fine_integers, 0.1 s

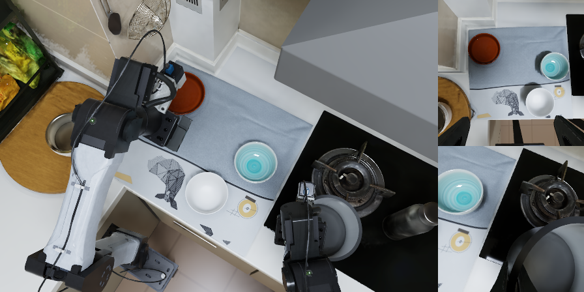R 273 -72 156, 61 12 -79, 35 -93 12, 11. L 271 268 315, 48 -2 -88, -1 -100 2, 92. Camera 42 7 1055, 29 17 -94, 51 -86 0
27307,-7235,15567,29075,5877,10292,1126,27067,26838,31516,30252,-49,7783,9220

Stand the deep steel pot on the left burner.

33809,-7875,14726,29276,5887,9592,0,27065,26837,31524,30249,-48,7787,9220
